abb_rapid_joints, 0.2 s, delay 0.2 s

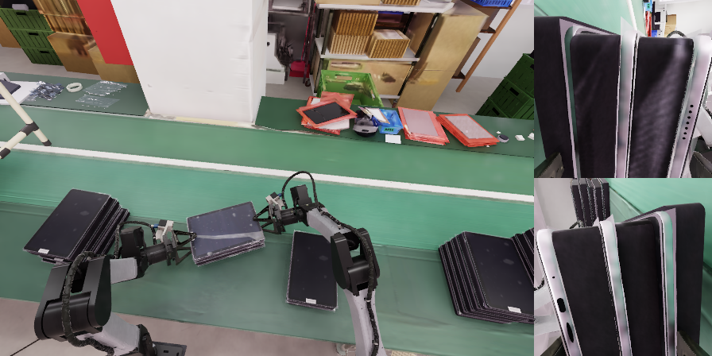R joints 22 140 105 -24 -71 32, 424 35 98, -20 94 -27, 7 -26 -96, 78. L joints 19 93 28 20 71 -43, 320 254 99, 53 -81 -23, 8 -23 97, 93. Camera -42 -14 890, 66 4 -75, 10 -99 3
T_ROB_R: MoveAbsJ [22.0,139.5,104.7,-24.0,-71.4,31.8], vmax, fine, tool0;
T_ROB_R: g_MoveTo 77.6;
T_ROB_L: MoveAbsJ [19.3,93.3,28.0,20.2,70.9,-43.0], vmax, fine, tool0;
T_ROB_L: g_MoveTo 93.2;

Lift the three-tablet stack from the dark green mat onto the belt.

T_ROB_R: MoveAbsJ [23.4,137.2,101.9,-8.8,-72.3,41.4], vmax, fine, tool0;
T_ROB_R: g_MoveTo 71.6;
T_ROB_L: MoveAbsJ [14.9,99.4,38.4,22.8,76.2,-45.7], vmax, fine, tool0;
T_ROB_L: g_MoveTo 92.9;
